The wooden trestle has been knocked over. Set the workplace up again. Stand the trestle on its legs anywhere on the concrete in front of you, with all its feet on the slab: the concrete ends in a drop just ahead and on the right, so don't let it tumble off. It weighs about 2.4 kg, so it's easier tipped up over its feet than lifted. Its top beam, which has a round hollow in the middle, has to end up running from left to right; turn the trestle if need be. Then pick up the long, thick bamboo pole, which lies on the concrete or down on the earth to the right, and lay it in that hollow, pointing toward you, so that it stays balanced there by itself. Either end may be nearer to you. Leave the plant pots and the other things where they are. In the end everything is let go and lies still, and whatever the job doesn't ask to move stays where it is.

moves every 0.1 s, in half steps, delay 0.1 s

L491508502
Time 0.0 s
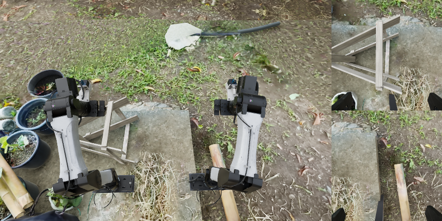C561 R568672349499590543600501501095 L417668346500589546600498505095

L483518501
L463538504
L449550504501502498500
L427566507501504496500
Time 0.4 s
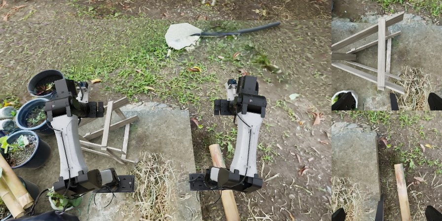C561 R568672349499590543600501501095 L412675346499590543600498508095

L417574513505508497500
L398594520505510497500
L388610527506514495500
L380618531506514495500
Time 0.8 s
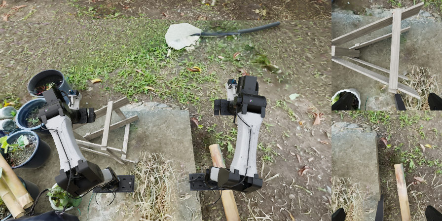C561 R568672349499590543600501501095 L395691345500592540599495511095

L377616534507514498500
L377614534509516498500
L375614534511514499500
L374616529509514498500
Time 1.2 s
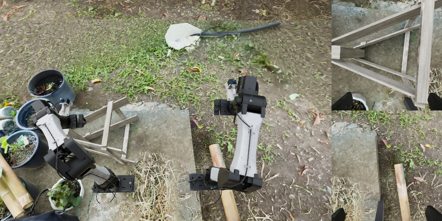C561 R568672349499590543600501501095 L374712347505592538599491510095

L373616527508512500500
L369608532510512501500
L365602533511510503500
L372594531510510501500
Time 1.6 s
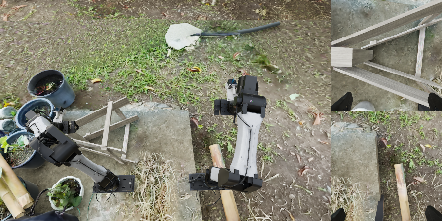C561 R568672349499590543600501501095 L357732349508593536599488509095

L386590524508508500500
L408574521507508498500
L428564516506508495500
L453544511504506495500
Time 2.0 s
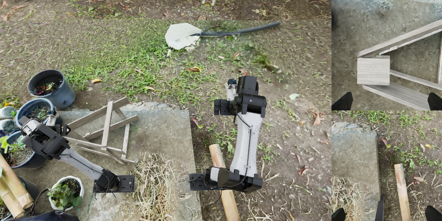C561 R568672349499590543600501501095 L335749352506592538599491507095

L473532507502506492500
L498518501501504490500
L506510500503504490500
L514506496502502488500
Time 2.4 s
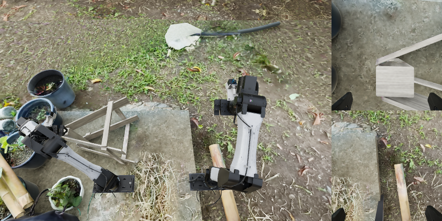C561 R568672349499590543600501501095 L330753354505592538600492505095

L514506496502502488500
L514506496502502488500
L513506498503502490500
L511506497503502490500
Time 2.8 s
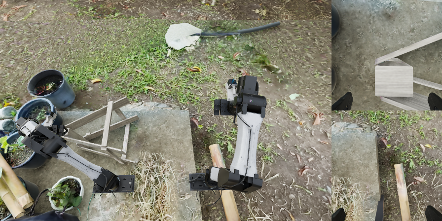C561 R568672349499590543600501501095 L330753354507592539599490505095

L509504498502500494500
L506502500
hold
hold
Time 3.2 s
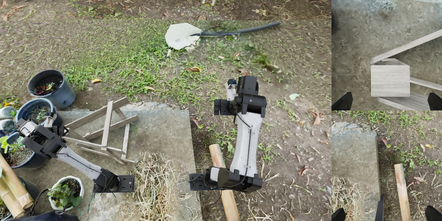C561 R568672349499590543600501501095 L331754353510591539599488505095

hold
L503530503
L506554508
L506564508
L509570513
L505558518
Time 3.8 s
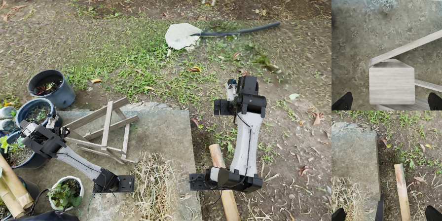C561 R568672349499590543600501501095 L332761353511591539599487505095

L503546524
L504536522
L504532520
L504528516
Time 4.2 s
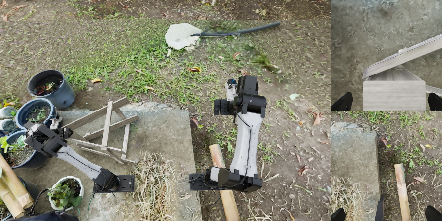C561 R568672349499590543600501501095 L332766355510591539599487504095

L502526513
L504526514
L502524513
L502522513
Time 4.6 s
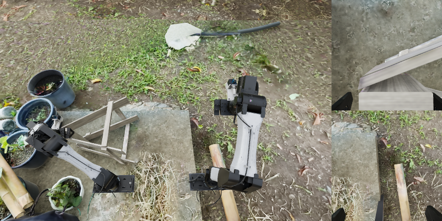C561 R568672349499590543600501501095 L333769356510591540599487505095

L502520513
L500518513
L500514508
L500512506
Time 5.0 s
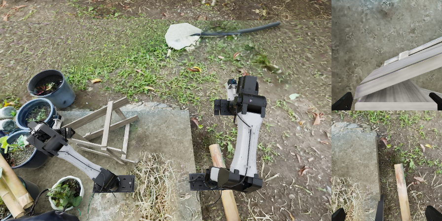C561 R568672349499590543600501501095 L333771357510591540599487505095

L500512506
L500512506
L500512506
L499510504
L498508499
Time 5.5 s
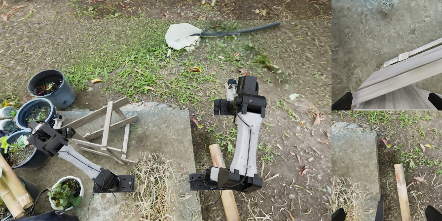C561 R568672349499590543600501501095 L333772358510591541599487505095

L497504497
L497502495
L497502497
L497502497
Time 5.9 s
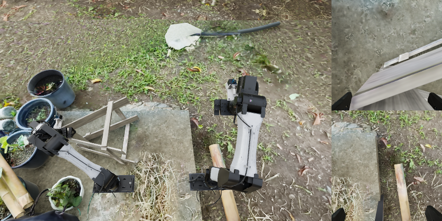C561 R568672349499590543600501501095 L333772358510591540599487506095

hold
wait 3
L499502498498500501460
L499500498498500501460
L494500498499502502460
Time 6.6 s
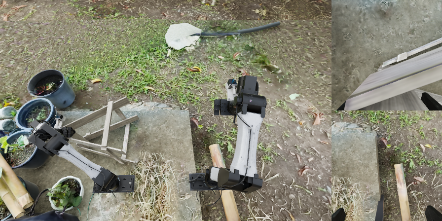C561 R568672349499590543600501501095 L334772359509592538599488506058

L497500497502504501460
L497500497502504501460
L499500496502504501460
L494460513509504511490
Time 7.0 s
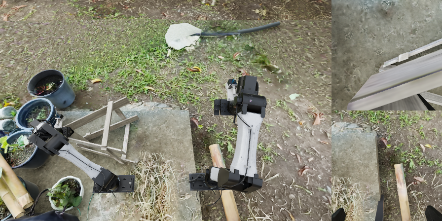C561 R568672349499590543600501501095 L334772359509592538599487506058

L491420529518504522490
L491374543526506533490
L486334561533508543490
L481316570535508550490
L481300578537510557490
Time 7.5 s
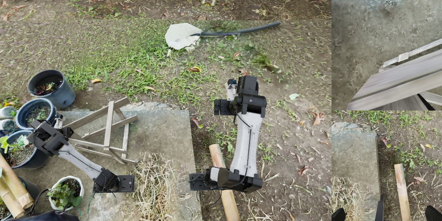C561 R568672349499590543600501501095 L337767357503592539599493509058

L475280582540510562490
L469264589542508569490
L466250592545508574490
L462236593545506578490
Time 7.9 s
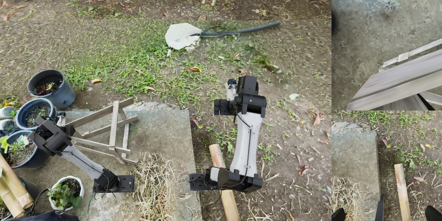C561 R568672349499590543600501501095 L342760357495592538600502509058

L458226592549502581490
L454220593552502584490
L454214591553500587490
L454206593555498589490
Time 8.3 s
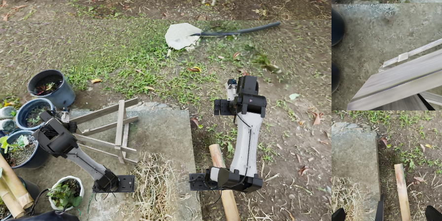C561 R568672349499590543600501501095 L349749359485591538599513507058

L454204591559496591490
L455200589560494591490
L455200587561492589490
L451198586563488590490
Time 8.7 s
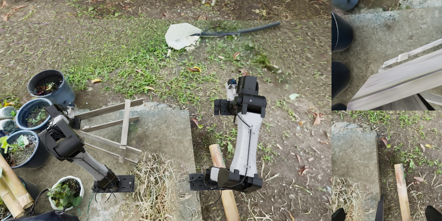C561 R568672349499590543600501501095 L358739362476589538597524504058

L451196581565486590490
L450194575569482590490
L448190568571478590490
L447184566574474589490
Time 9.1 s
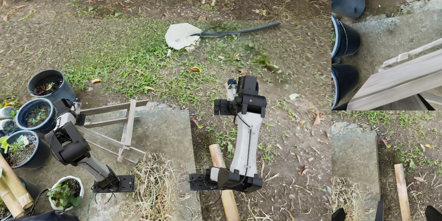C561 R568672349499590543600501501095 L366729365467586540593536500058

L444180563574472589490
L440176559576468589490
L439174551579466586490
L434172545581462585490
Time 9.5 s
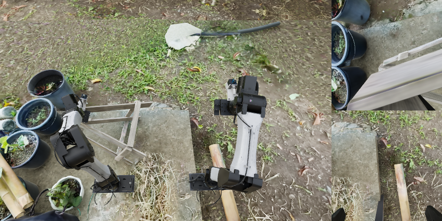C561 R568672349499590543600501501095 L372723368461583541590544496058

L434170539584460582490
L433168534587458580490
L430168531589454579490
L431166529592454577490
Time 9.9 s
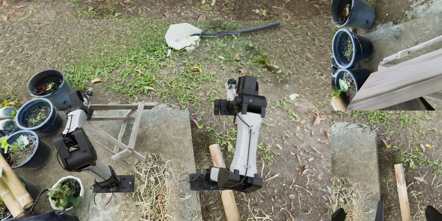C561 R568672349499590543600501501095 L378717370455579541585552491057

L428164531595454574490
L426162530595454574490
L424160530597454573490
L422156529599454573490
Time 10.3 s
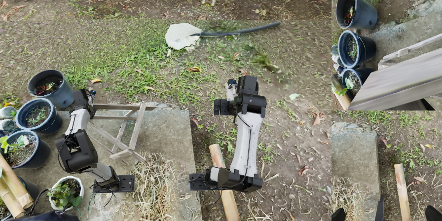C561 R568672349499590543600501501095 L381715370452578540582556490058

L422156529602454572490
L420156530602454570490
L419178528597456567490
L417202525590458562490
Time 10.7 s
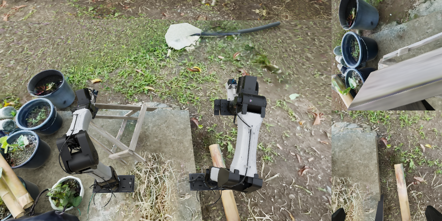C561 R568672349499590543600501501095 L383714371451577540581558488057

L420224524583460558490
L422246523575462556490
L427268520568464552490
L430288517560466549490
L433306513553466545490
L437324508548468543490
L440340505542470542490
L443356502537472538490
L447370497531472536490
L450382493526474533490
L453392490524474532490
L456402487520476531490
L456406485519476529490
L459412484515476527490
L459412484515476527490
L459412484515476527490
L459412484517476528490
L457412483517476528490
L459414484515476527490
L460414486515480527490
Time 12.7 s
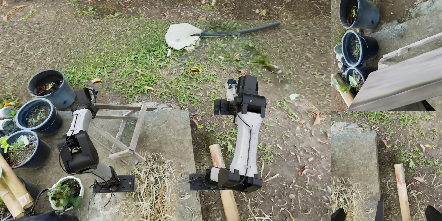C561 R568672349499590543600501501095 L382714370449577539581558490057

L464418494515484525490
L470420502515492525490
L476424512516496524490
L478430518519498520490
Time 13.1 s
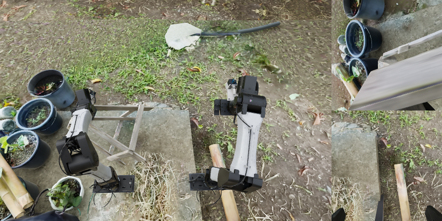C561 R568672349499590543600501501095 L380711365442575532578563493058

L481438528523498515490
L487448536529496507490
L492458539530496503490
L498464543532496499490
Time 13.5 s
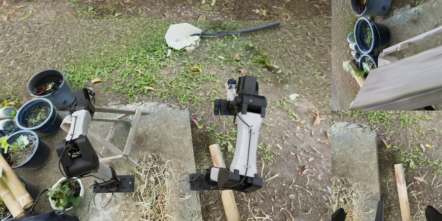C561 R568672349499590543600501501095 L378708363437572530573568489058

L499466544530498497490
L499466544530498497490
L501468544530500497490
L501468544528502498490
